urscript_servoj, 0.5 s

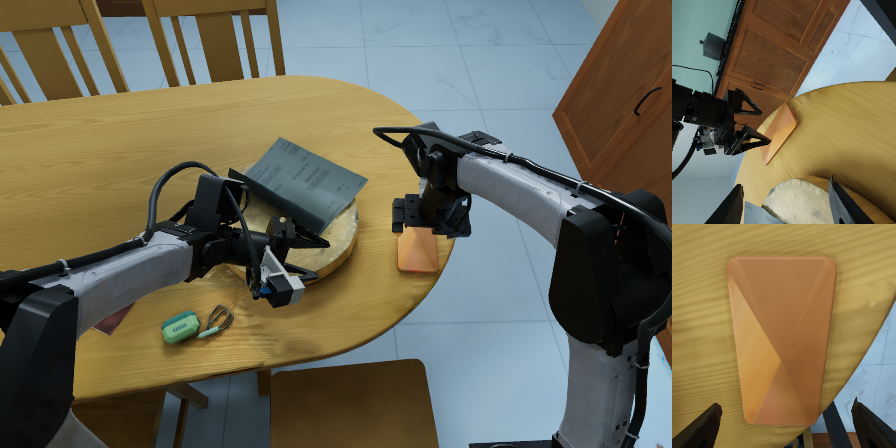R joints 20 122 97 -59 4 26, 412 -169 56, 12 -1 -99, -10 -100 0, 92. L joints -20 103 59 -9 60 111, 321 39 129, 0 -91 -41, -46 36 -81, 58. Camera 8 18 709, 55 -2 -83, -4 -100 0
servoj([0.3501, 2.1377, 1.7001, -1.0296, 0.0677, 0.4498]) # right
rq_move(0) # right
servoj([-0.3483, 1.7910, 1.0244, -0.1569, 1.0425, 1.9315]) # left
rq_move(94) # left

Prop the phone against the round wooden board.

servoj([0.3553, 2.1550, 1.7403, -1.0376, 0.0701, 0.4645]) # right
servoj([-0.3674, 1.7956, 1.0520, -0.1495, 1.0720, 1.9317]) # left
rq_move(96) # left
